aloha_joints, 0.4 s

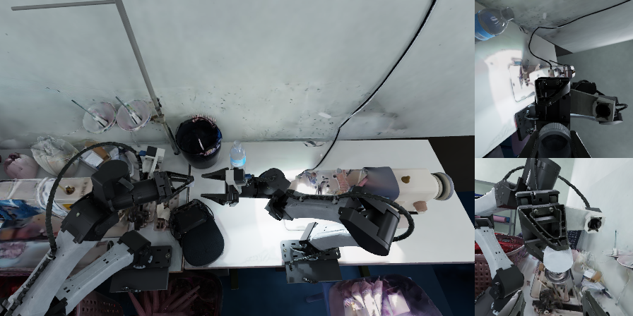R joints 54 70 23 64 -36 -1, 124 47 290, -1 97 23, 98 -3 17, 53. L joints -36 31 48 -35 30 -64, 125 90 319, 36 -89 -27, -17 -34 92, 29. Camera -192 -27 924, 54 -3 -84, -5 -100 0
[-0.636, 0.542, 0.832, -0.609, 0.530, -1.119, 0.31, 0.936, 1.230, 0.398, 1.112, -0.622, -0.011, 0.56]

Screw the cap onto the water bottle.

[-0.637, 0.515, 0.843, -0.580, 0.538, -1.116, 0.19, 0.946, 1.197, 0.419, 1.140, -0.611, -0.004, 0.56]
